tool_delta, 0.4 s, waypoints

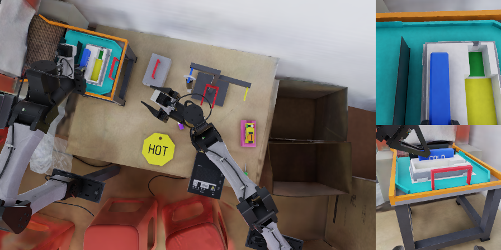R -129 816 146, -87 10 49, 49 0 87, 54. L -347 797 232, 15 71 69, 97 3 -25, 17. Camera 1010, 0 100 6, 100 0 0

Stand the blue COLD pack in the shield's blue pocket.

R500500500500500500499 L503501481500505499515
